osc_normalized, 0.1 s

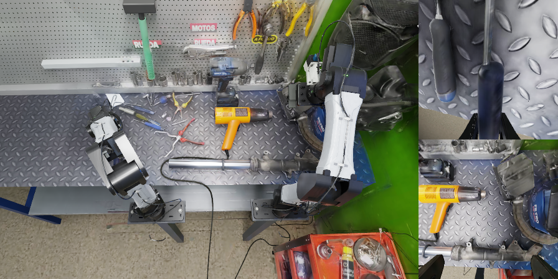R 282 -273 321, 48 0 -88, 1 -100 0, 92. L 211 396 64, -2 19 -98, 9 -98 -19, 23. Camera -196 45 949, 47 -2 -88, -2 -100 1

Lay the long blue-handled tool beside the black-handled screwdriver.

[0.000, 0.000, 0.000, 0.000, 0.000, 0.000, -1.00, -0.009, 0.006, -0.039, 0.000, -0.005, -0.006, 1.00]
